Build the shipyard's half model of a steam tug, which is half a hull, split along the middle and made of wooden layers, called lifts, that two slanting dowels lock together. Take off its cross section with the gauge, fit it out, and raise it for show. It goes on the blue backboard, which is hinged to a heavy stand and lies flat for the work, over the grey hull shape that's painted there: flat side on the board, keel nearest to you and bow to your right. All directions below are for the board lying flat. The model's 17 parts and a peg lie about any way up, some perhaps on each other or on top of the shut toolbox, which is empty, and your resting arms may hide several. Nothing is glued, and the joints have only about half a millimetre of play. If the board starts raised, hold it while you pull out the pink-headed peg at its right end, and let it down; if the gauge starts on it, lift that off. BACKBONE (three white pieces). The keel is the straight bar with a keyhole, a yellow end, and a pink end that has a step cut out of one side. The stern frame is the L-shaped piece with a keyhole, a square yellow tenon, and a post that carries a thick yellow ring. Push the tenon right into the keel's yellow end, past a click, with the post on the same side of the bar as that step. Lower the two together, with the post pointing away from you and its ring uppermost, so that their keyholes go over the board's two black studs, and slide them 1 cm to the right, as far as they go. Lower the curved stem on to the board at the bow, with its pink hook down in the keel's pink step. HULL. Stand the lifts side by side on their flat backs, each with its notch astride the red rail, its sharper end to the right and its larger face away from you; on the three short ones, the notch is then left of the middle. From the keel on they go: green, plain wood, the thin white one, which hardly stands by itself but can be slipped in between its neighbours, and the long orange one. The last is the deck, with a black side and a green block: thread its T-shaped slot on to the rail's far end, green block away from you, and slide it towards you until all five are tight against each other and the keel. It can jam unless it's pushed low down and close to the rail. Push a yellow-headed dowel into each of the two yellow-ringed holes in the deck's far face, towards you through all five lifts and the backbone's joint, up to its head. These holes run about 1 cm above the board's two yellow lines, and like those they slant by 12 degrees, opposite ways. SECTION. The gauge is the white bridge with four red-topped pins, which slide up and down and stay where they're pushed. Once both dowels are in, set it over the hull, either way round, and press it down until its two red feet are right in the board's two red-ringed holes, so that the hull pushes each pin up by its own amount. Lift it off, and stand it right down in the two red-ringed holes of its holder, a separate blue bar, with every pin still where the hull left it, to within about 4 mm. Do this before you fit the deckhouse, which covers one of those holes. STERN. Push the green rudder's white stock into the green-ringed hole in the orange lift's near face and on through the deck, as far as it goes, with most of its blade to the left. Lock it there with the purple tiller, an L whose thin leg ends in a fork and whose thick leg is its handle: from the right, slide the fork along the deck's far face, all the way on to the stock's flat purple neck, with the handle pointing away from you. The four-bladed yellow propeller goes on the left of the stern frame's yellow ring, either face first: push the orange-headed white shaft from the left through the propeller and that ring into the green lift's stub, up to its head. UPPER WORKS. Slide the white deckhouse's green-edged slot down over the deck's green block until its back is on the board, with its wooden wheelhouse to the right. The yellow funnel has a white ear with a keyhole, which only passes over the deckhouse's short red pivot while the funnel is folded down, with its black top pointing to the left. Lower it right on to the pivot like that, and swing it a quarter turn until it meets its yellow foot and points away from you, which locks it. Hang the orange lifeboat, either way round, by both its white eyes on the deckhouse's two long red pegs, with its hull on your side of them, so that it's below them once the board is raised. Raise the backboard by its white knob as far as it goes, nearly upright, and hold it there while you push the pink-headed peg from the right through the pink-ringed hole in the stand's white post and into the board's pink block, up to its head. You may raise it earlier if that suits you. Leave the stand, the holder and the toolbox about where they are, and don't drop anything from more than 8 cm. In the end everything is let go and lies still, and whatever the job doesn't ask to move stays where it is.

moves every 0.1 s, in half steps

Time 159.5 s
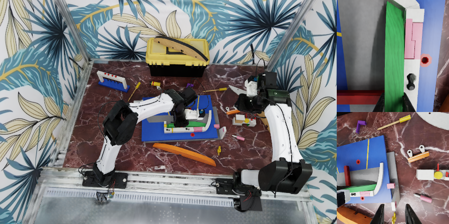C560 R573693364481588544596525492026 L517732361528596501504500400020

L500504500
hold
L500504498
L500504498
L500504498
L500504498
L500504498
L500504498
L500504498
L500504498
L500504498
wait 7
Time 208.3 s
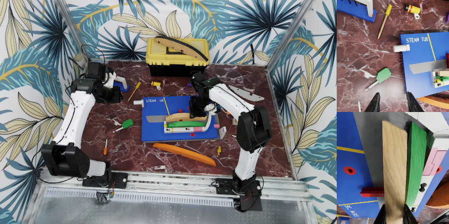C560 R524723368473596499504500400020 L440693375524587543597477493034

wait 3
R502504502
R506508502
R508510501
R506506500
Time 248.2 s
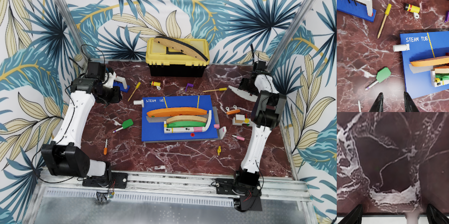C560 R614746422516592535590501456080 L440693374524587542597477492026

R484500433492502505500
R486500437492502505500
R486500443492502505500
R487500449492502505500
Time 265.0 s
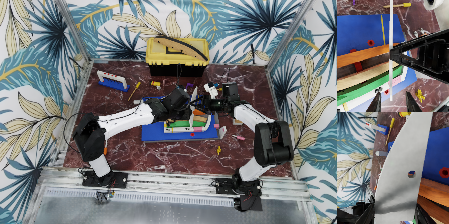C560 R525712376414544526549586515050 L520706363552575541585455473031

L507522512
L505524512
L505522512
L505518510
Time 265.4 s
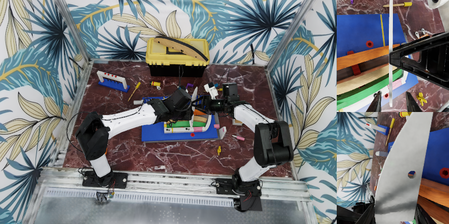C560 R525712376414544526549586515050 L521708364552575541585455473031

L501514508
L498510506
L496508506
L494508506
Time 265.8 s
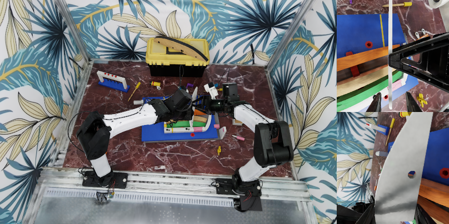C560 R525712376414544526549586515050 L522708364552574542585455473031

L494508504
L494510504
L494510502
L496510502
L496508500
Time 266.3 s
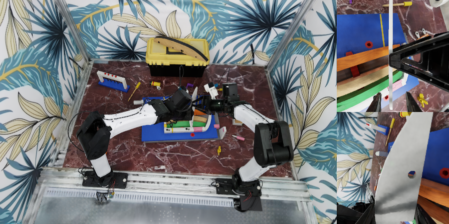C560 R525712376414544526549586515050 L522709364552574541585455473031

L498504500
hold
hold
hold
L498500502500500500468
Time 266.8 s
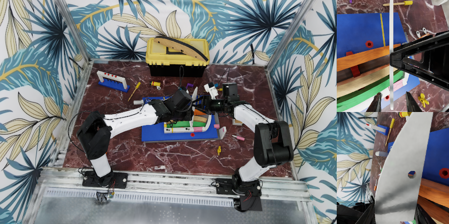C560 R525712376414544526549586515050 L522710364552575541585456472022

L498500502500500500468
L498500500500500500487
L504496498
L504496498
L504496498
L504496498
L502496500
L502496500
L502496500
L502496500
L502496500
L502496500
L502496500
L502496500
L502496500
hold
L502496500
L502496500
hold
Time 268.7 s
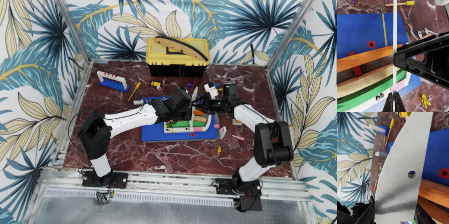C560 R525712376415545527549586515050 L521710364551575542586457473003

L502496500
L502496500
L502496500
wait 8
R500500500498500500514
R500500500498500500510
R500500500498500500509
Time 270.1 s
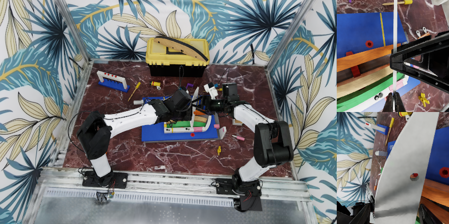C560 R525712375414545526549586514060 L522710364553575541585456472003

hold
R502498504 L496500502
R502498504 L496502502
R502498504 L496502502
L496502502
L496502502
L496502502
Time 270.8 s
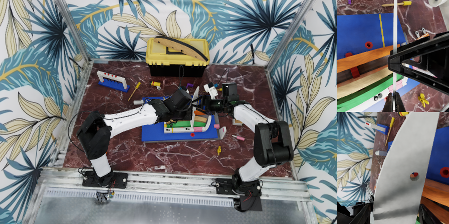C560 R525712375414545526549586514060 L522709364553574541585456471003

R522490497 L492502505502510506497
R542480491502502498500 L488504507503524514497
R574468499505512480500 L481506509508548524497
R601460508511524457500 L475510512508566534497
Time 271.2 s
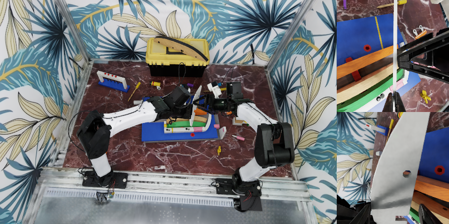C560 R531709376416547528552585513060 L521707366554575538583460460003

R625460504510532437500 L467518514511578541497
R634462489507534425500 L468530502509588548497
R640470465499532422500 L467542488507594550497
R645476445493530418500 L465544482503596552497
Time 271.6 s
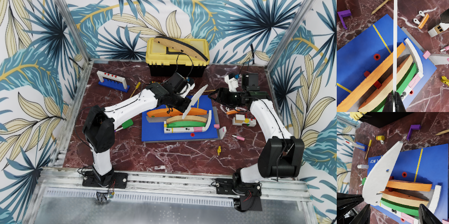C560 R550699378440566545576564507060 L518705373551582527569481430003

R634482429487524425500 L461542482503596552497
R623484422486520431500 L459538485503596550497
R599488423484516441500 L457540481501590548497
R582490429485512451500 L457544479497584546497
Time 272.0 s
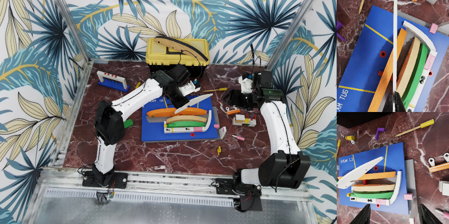C560 R566695370467582547592540496060 L515706376541590516538499407003

R561494444488508463500 L458546477495572540497
R547494457492506470500 L460546477492560535497
R532498470495504480500 L462542476492544529497
R523496478497502486500 L469536482491532523497
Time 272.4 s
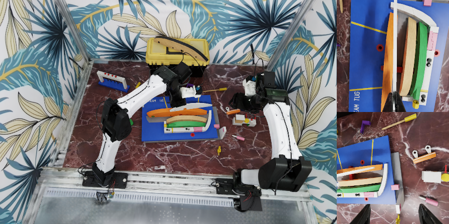C560 R571695365476587543595529493060 L512708375532595508512505401003

R517494485499502490500 L477530483489522517497
R513492487501502490500 L483528485489514513497
R511492489503502492500 L485528485489508509497
R511492491503502492500 L485528485489504509497
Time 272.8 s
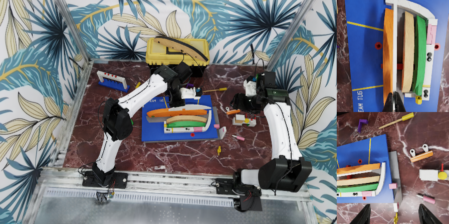C560 R572694365479588543596527492060 L511708375529595507505506400003

R509494491502502494500 L485528485488504507497
R506498494 L487528487488502507497
R504502496 L491524487488502505497
L497516490492502503497
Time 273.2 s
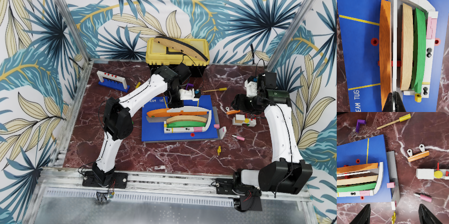C560 R573694364481588543596525492060 L509711374526596504504503400003

L499508492
L502500494
L502498498
L502494500
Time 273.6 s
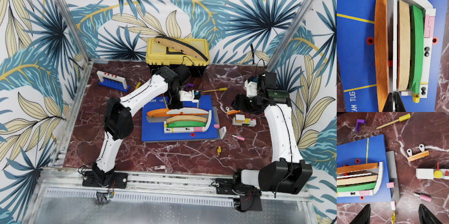C560 R573694364481588543597525492060 L509713373526597501503500400003

L502494500
L502494502
L502494502
L502494502
L502494502
L502494502
L502494502
L502494502
L502494502
L502494502
L502494502
L502494502
L502494502
L502500502502498504497
L500504502503498508497
L500506504503496508497
L496512500499496508497
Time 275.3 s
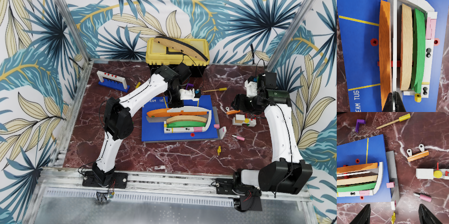C560 R573694364481588543597525492060 L510711375526596504504503400003

L494518496497498508497
L496520496497498508497
L496520496497498508497
L496520496497498508497
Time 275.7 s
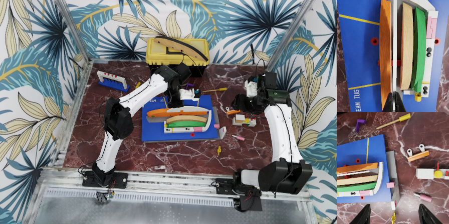C560 R573694364481588543596525492060 L509711375526597504504503400003

L498518496497498508497
L500516496496498506497
L500508498
hold
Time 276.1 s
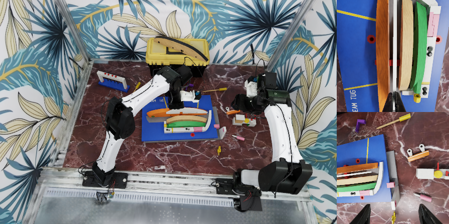C560 R573694364481588543596525492060 L509713374522597502505501400003

hold
hold
L500510502
L500522500
L500532502
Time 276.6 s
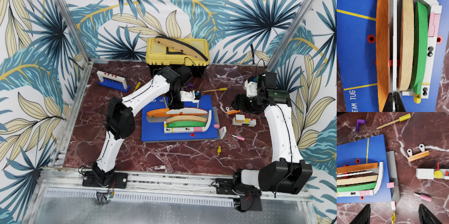C560 R573694364481588543596525492060 L509715374522598502505501400003

L500534500
L502524504
L504512506
L502508506504500496497
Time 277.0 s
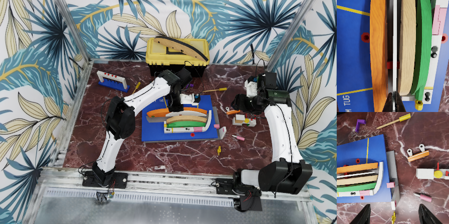C560 R573694364481588543596525492060 L509719373521598501505500400003

L502510506504500496497
L500516502
L500516502
L500508504
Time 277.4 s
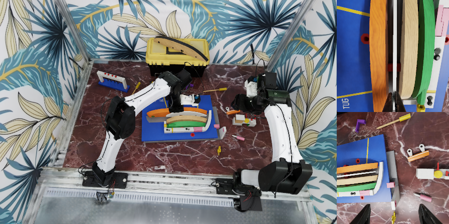C560 R573694364481588543596525492060 L509721374522598502505500400003

L498506502
hold
L496500500
L496498500
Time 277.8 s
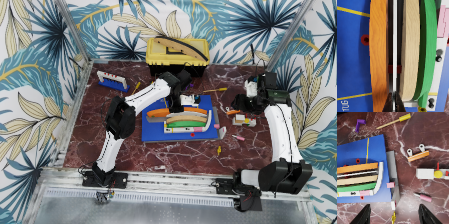C560 R573694364481588543596525492060 L509722374522598502505501400003

L496498500
L496496500
L496494500
L496490500
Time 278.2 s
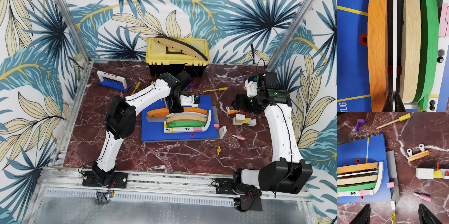C560 R573694364481588543596525492060 L509724374522598502505501400003

L498488498
L498488498
L498490498
L498496498
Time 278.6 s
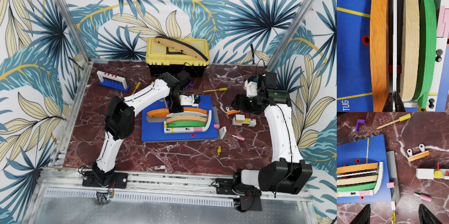C560 R573694364481588543596525492060 L509722374523597503505502400003

hold
hold
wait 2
L500504502500500496497
L498504504500500494497
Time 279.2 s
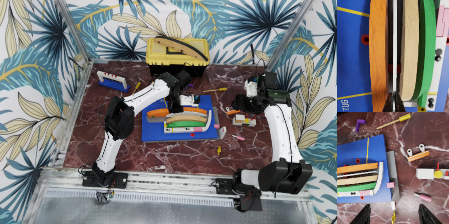C560 R573694364481588543596525492060 L509722374523597503505501400003

L500504502500500494497
hold
hold
hold
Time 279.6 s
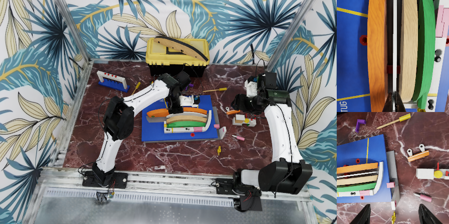C560 R573694364481588543596525492060 L509722373524597503505501400003

L500498504
L500498504
hold
hold
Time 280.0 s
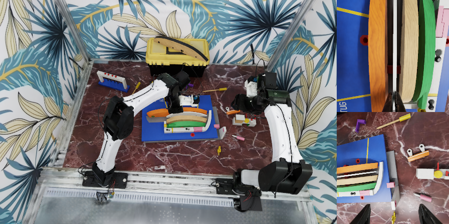C560 R573694364481588543596525492060 L509723374525597502505501400004

L500504502
L500510500
L502516498
L504518498
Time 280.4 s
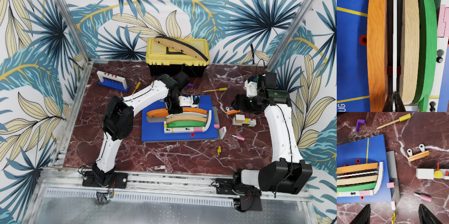C560 R573694364481588543596525492060 L509724374525597502505501400004

L504514498
L504514498
L504516498
L504516498
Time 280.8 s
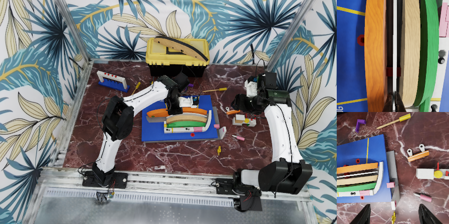C560 R573694364481588543596525492060 L509725373526597502505501400004

L504518498
L504520500
L504520498
L504518498
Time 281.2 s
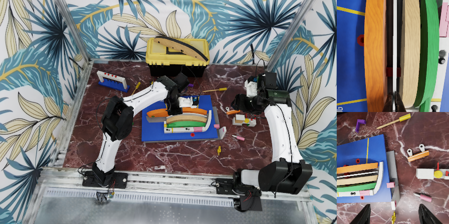C560 R573694364481588543596525492060 L509725373526596503505501400004

L504518498
L504518500
L504518500
L504518500
L502518500
L502518502
L500510502
L500504502
L500498504
L500492504
L498486504
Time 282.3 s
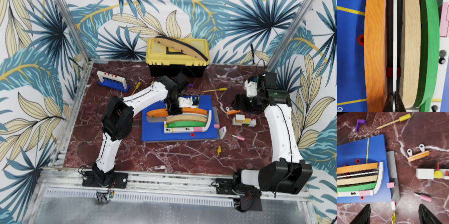C560 R573694364481588543596525492060 L509725373526596503505501400004

L498480506
L498476504
L498472502
L500478500
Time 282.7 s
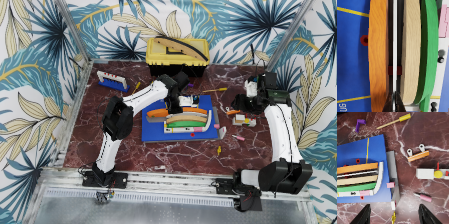C560 R573694364481588543596525492060 L509723374526597503505502400004

L500484500
L500488498
L500490500
L500490500
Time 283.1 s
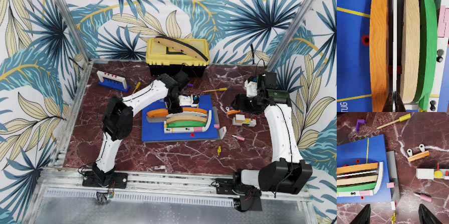C560 R573694364481588543596525492060 L509723374526597503505502400004

L502490500
L500492498
L500496498
hold
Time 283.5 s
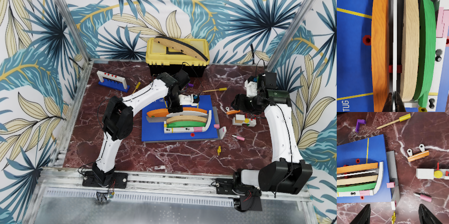C560 R573694364481588543596525492060 L509721374525597503505502400004

hold
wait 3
L504502500500502498497
L506506500500502496497
L504506500
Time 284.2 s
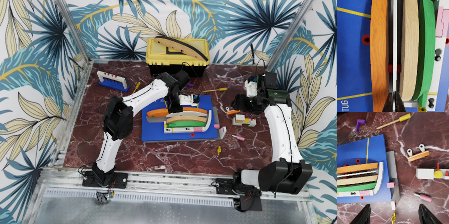C560 R573694364481588543596525492060 L509722374525597502505501400004

L504506500
L502506500
L502508498
L502508498
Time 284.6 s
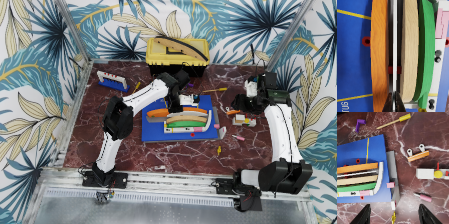C560 R573694364481588543596525492060 L509722374526597502505501400004

L500506498
hold
L502498502
L502496502
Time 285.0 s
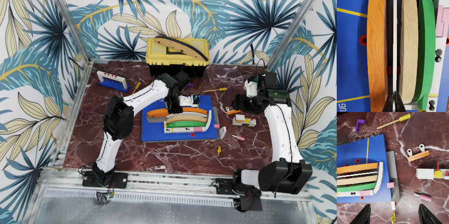C560 R573694364481588543596525492060 L509723374526597501505500400004

L502496502
L502494502
L502494502
L502494502
L502494502
L502494502
L502494502
L502494502
L502494502
L502494502
L502494502
L502494502
L502494502
L502494502
L502494502
L502496502
L504494502
L504492502504500496497
L504492502
L504492502
L504494502
L504498500
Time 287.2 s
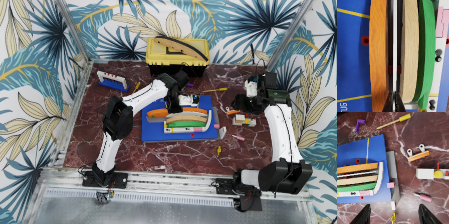C560 R573694364481588543596525492060 L509722374527596502505501400004

L504498500
hold
L500506500
L494510496496500506497
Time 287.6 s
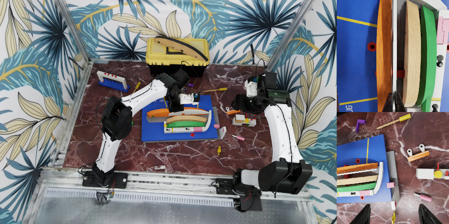C560 R573694364481588543596525492060 L511721376531595505505504400004

L487512491495498508497
L485512489495498508497
L485512491495498508497
L488512493495500508497
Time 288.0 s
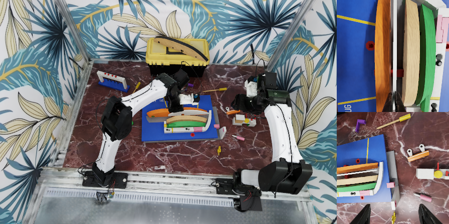C560 R573694364481588543596525492060 L510721375530595504505503400004

L490510495496500506497
L494508498
L498506502
L498506502
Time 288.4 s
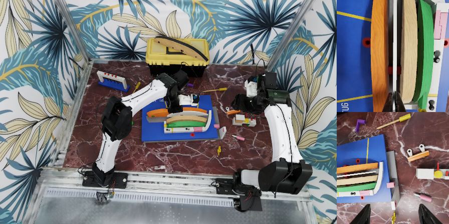C560 R573694364481588543596525492060 L509721374528596503505502400004

L500506502
L500506502
L500506502
L500506502
L500506502
L500506502
L500506502
L500504502
L500504502
L500510502
L500514502
L500522500
L500528500
L500528498
L500534498
L500540498
